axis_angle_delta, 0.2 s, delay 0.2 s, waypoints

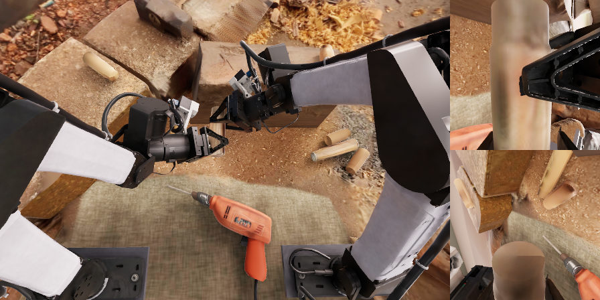R 342 -3 238, 0 78 -62, 0 -62 -78, 40. L 281 3 236, 26 -83 -50, -8 -54 84, 52. Camera 64 -5 768, 36 -2 -93, -1 -100 2

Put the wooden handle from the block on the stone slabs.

right position: 0.0 0.0 0.0; rotation: 0.41 -0.66 0.63 0.2; gripper: 2.4
left position: 0.4 0.0 -0.3; rotation: 0.28 0.56 0.78 1.4; gripper: 2.4
